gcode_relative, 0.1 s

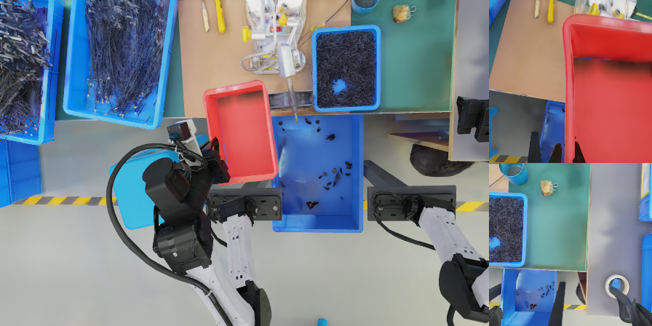R 270 -270 323, 47 0 -88, 2 -100 1, 92. L 206 247 292, 61 -13 -78, 13 -96 26, 6. Camera 257 61 1032, -12 16 -98, -4 -99 -16

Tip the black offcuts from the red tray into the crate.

T2 G91 G1 X7.3 Y12.0 Z-5.7 A0.7 B-0.6 C0.4 S0.0
